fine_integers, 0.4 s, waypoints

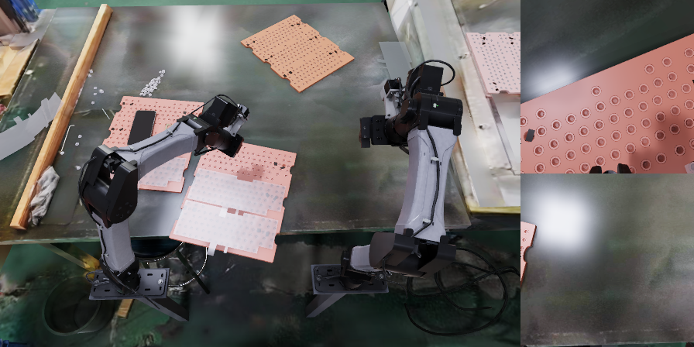R 273 -358 307, 47 -1 -88, -1 -100 0, 92. L 392 14 118, 43 -32 -84, -60 -80 0, 11. Camera -194 -45 932, 51 -2 -86, -2 -100 1
27328,-35771,30660,30445,-193,7523,9200,39197,1396,11837,27117,-9040,7945,1114

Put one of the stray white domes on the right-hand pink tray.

27326,-35752,30676,30448,-190,7533,9200,40714,-384,6138,27058,-9271,7787,800
